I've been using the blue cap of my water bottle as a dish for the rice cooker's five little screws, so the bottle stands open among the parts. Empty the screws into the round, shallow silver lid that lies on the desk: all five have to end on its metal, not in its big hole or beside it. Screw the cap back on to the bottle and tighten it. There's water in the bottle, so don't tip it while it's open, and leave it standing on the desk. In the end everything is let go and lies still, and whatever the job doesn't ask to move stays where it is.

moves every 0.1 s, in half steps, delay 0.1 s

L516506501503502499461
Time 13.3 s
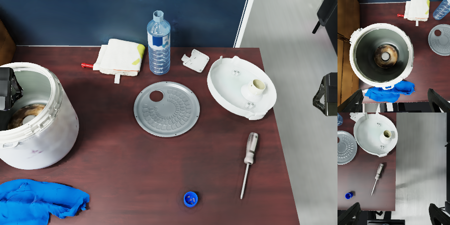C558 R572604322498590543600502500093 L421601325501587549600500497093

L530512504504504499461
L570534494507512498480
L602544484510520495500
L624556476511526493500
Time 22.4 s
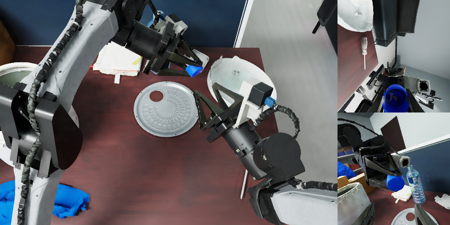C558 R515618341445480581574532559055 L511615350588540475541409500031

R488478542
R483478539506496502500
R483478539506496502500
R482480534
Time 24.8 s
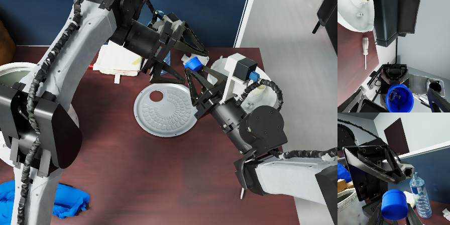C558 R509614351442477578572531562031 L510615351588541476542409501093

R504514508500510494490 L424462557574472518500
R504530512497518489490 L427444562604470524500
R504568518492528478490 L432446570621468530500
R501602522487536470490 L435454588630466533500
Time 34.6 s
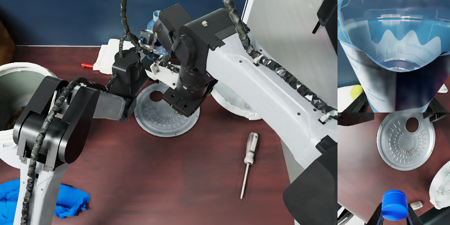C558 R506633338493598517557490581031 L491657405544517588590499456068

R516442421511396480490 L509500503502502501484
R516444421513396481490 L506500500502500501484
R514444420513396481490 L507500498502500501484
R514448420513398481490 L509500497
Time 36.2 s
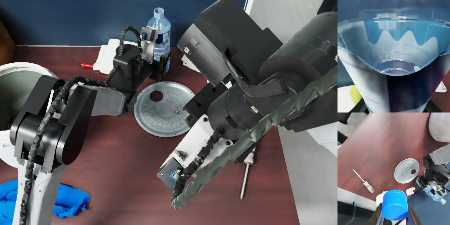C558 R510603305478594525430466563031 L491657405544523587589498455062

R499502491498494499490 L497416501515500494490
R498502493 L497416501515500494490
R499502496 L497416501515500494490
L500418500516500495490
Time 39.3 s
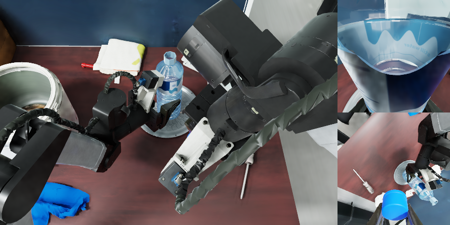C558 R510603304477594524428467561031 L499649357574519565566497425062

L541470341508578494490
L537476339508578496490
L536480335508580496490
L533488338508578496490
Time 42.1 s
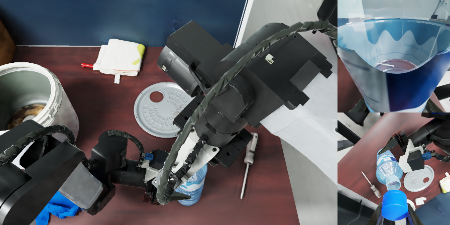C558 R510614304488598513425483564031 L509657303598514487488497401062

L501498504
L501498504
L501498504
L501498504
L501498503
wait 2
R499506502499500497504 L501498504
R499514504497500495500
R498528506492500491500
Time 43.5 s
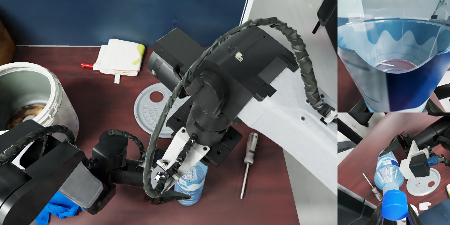C558 R509619305494600507425490565031 L509657304598514487488497401062

R503536499489500490500
R500538500489504490500
R497530501492506491500
R498526499492536493500
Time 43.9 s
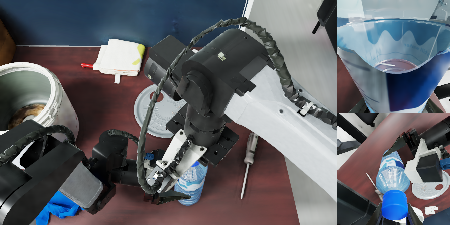C558 R510623306499600503425497566031 L509657304598514487487497401062

R498528499491566495500
R499528497491598495500
R499528496491620495500
R500528494491634495500
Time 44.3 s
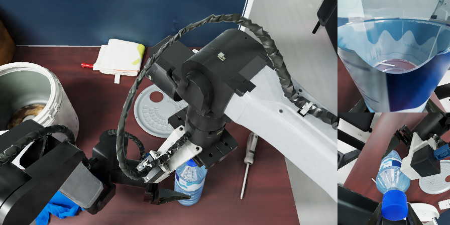C558 R510624305499600502447498585031 L509657304598514487487497401062

R500526494491640495500
R500526494491644495500
R497526495492646497500
R497526495493646496500
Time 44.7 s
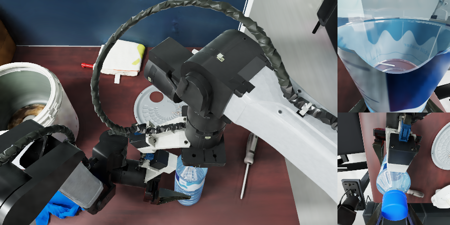C558 R510624304499600501500499600031 L509657304598514487487497401062

R497526497493648496500
R495526496493646496500
R494524498496642494500
R496516501497614495500
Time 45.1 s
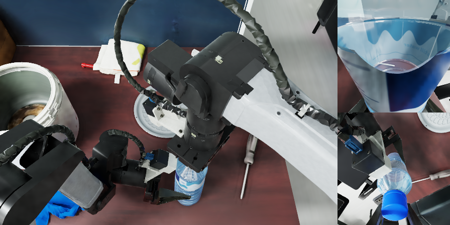C558 R509624304498600499564502576031 L509657304598514487487497401062

R494510504501586498500
R494504504503554499500
R496502505504530499500
R496502505504516499500
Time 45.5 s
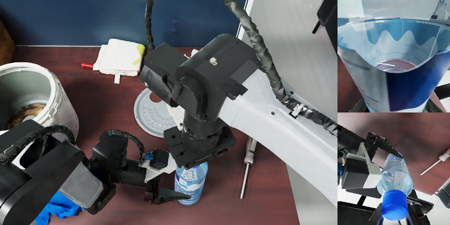C558 R508625303499600498593502537031 L509657304598514487488498401062

R496502505504508499500
R496502505504506499500
R496502505
R496502505
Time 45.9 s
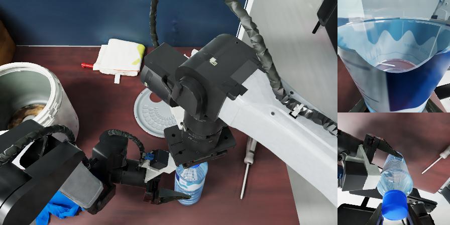C558 R508625303499600498594502533031 L509657304598514487488498401062

R496502505
R496502505
R496502505
R496502505
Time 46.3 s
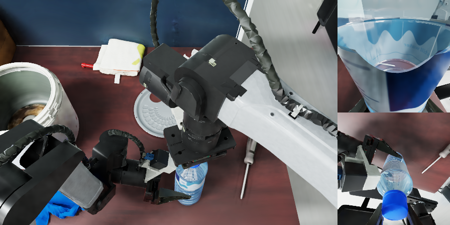C558 R508625303499600499595501532031 L509657304598514487488498401062

R497502503
R496502505
R497502503
R497502503
R496502505501528503500
R496502505501558503500
R496500505499592502500
R496500505499614504500
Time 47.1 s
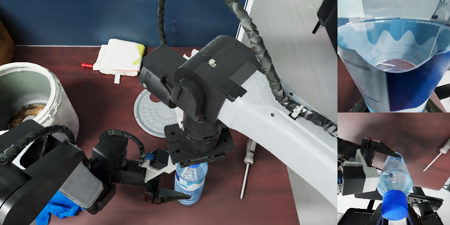C558 R508625303499600499598501518031 L509657304598514488488498401062

R496500507499630504500
R497500508499640504500
R499500508497644503500
R500500506497646501500
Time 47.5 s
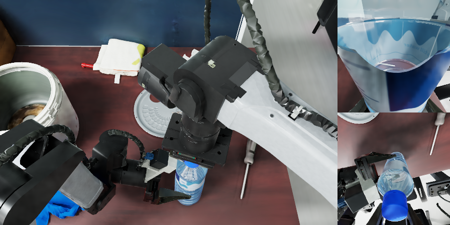C558 R508625304498600500593502462031 L509657304598514487487497401062

R499500508497640503500
R499500510497634503500
R499500510497604503500
R500500513499584504500 L501500511504492499490
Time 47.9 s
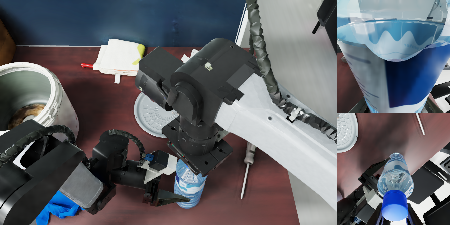C558 R508625303499600501561501421032 L509657302598513483484495401062

R497500514499562504521 L502500513504492499490
R497500514499548504521 L502500513504492499490
R499500508499530502514 L500502506
R511496499496516499500 L497508495495500503490
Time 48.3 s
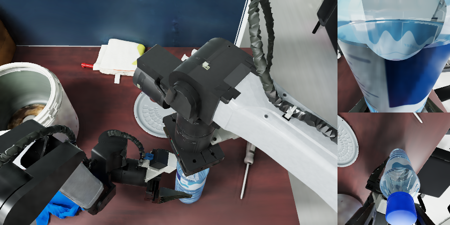C558 R505626306496600503538505408052 L510655304599512489489501401062

R517494493495510496500 L497512491492504504490
R520494492494506494500 L497512489492504504490
R520492490496504494500 L497512489492504504490
R518492491495502496500 L497512489492504504490
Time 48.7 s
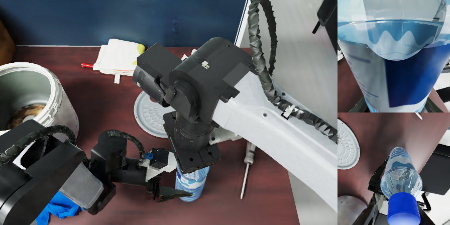C558 R505626306496600503533505406052 L510655305599512490489501401062

R510472495503500503500 L497510491492504504490
R505454497511498510500 L497508491495504503490
R503428497521498520500 L499506491
R504408495529498527500 L497504495
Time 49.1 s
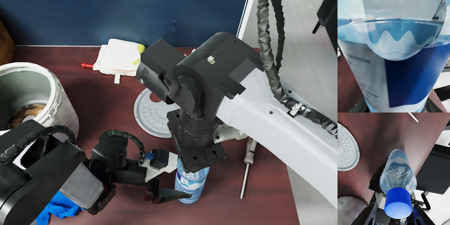C558 R507623306495600504532505405052 L510656304598514488489498401062

R506406494528498528500 L499502496
R506418496526498523500
R503452497516498514500
R499476502508498507500
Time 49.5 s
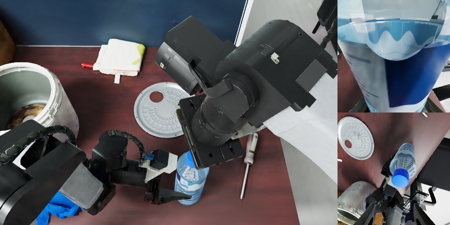C558 R508611305483597516530520407052 L510656304598514488488498401062

R497488501505498504500
R497490503505498504500
R497490503505498504500
R497492503505498504500
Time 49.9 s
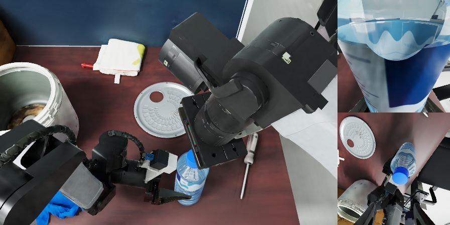C558 R508609304482597517530522407052 L510657303598514488488497401062

R497490503505498504500
R497490503505498504500
R497492503505498504500
R497494501
R497496501
hold
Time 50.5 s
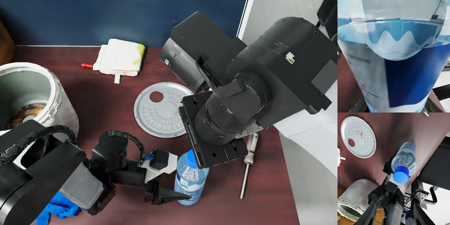C558 R508608305481597518529523407052 L510657303598514488488497401062

hold
hold
hold
hold
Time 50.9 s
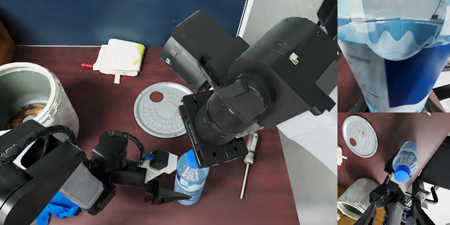C558 R508608305480596519529524407052 L510657303598514488488497401062

hold
L499500502499500502490
L499498502497498501490
L498490512497494503490
L497478522497488503490
L492462554497474503490
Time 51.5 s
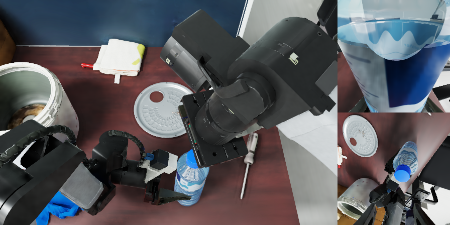C558 R508608305480596519530524408052 L509657303598514488488496401062

L489446585499460502490
L483442621502444501490
L481442645504436499490
L476454661503428499490
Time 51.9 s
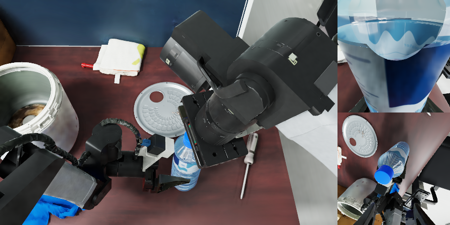C558 R508608305480596519530524408052 L508652311599516501501496400062

L471460669503424497490
L466468670503420497490
L463478673503420499490
L459486674501418498490
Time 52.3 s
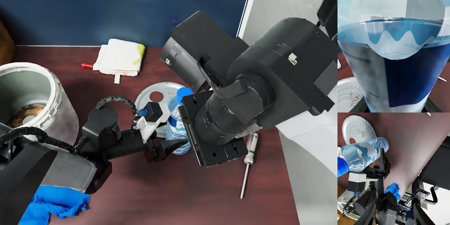C558 R508608305480596519530524408052 L505648333593516533534498406062

L454488675501418498490
L456486669503424499490
L458484663503430499490
L459480659505440497490
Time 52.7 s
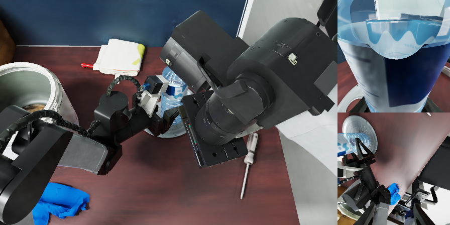C558 R508608305480596519530524408052 L501650356576519563564498423062

L460480657503450497490
L457480659505458497490
L456480658505462497490
L458484644506468496490
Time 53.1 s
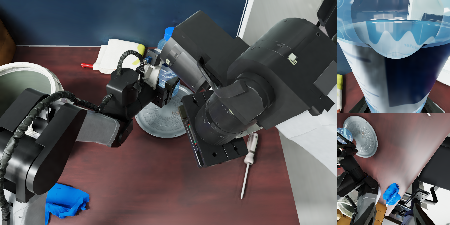C558 R508608305480596519530524408052 L497651382558520579581499441062

L463488629508472494490
L472500596508478494490
L478506573508482496490
L483506545506486496490
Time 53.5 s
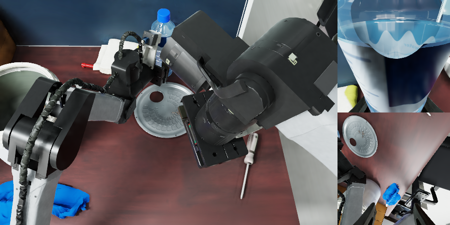C558 R508608305480596519530524408052 L493655400549519585587500450062

L487498534508490496490
L485500525506490496490
L485510520503492497490
L484516518501492496532
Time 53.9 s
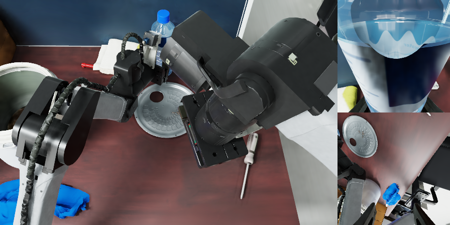C558 R508608305480596519530524408052 L493657402548518586587500451062

L484524516499492497532
L485522514498492499522
L485518512498492499500
L485514512496492499500
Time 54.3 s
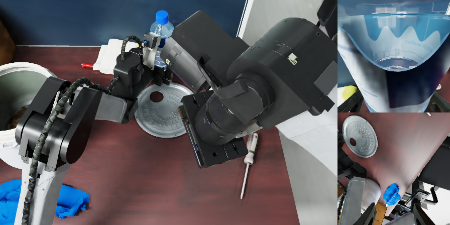C558 R508608305480596519530524408052 L493658403548516586588500452093

L485514512496492499500
L482508504496492501500
L477502494496492501500
L467492474493492502500
L458478454491492501500
L456454447496492501500
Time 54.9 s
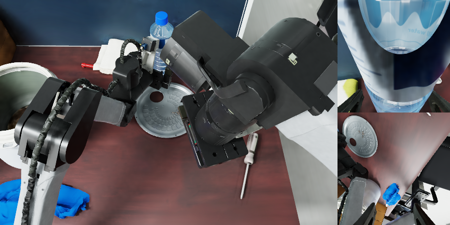C558 R508608305480596519530524408052 L491662400547521586588499452093

L461428453503492499500
L469434466505492497500
L475454479503492499500
L482472492501494498500
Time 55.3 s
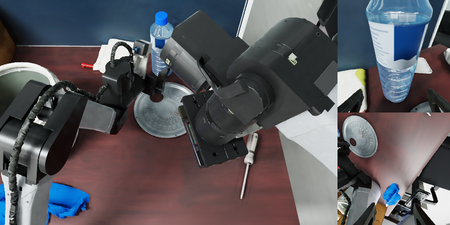C558 R508608305480596519530524408052 L487656392546522586588499453093

L484478497501494498500
L485478499501494498500
L487478500
L487476500
L487476500
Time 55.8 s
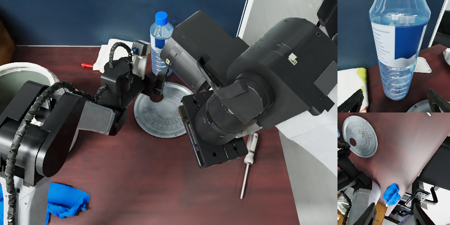C558 R508608305480596519530524408052 L486656391545523586589499454093

L487480500
L492488499
L496500499
L499508497
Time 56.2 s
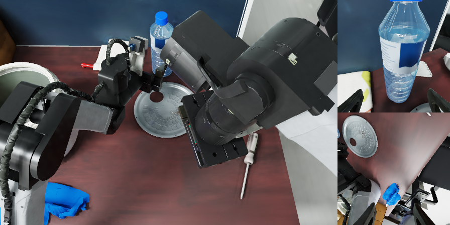C558 R508608305480596519530524408052 L485652392544521588590499456093

L501508498
L503504499
hold
hold
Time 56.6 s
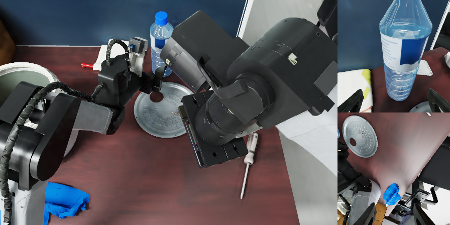C558 R508608305480596519530524408052 L485653391543522588590499456093

hold
hold
hold
hold
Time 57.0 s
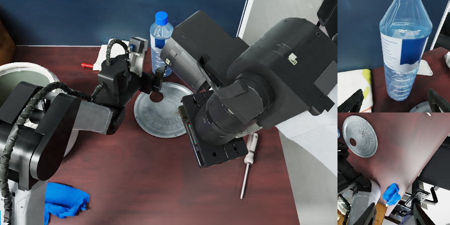C558 R508608305480596519530524408052 L485653391543522588590499456093

hold
hold
hold
hold
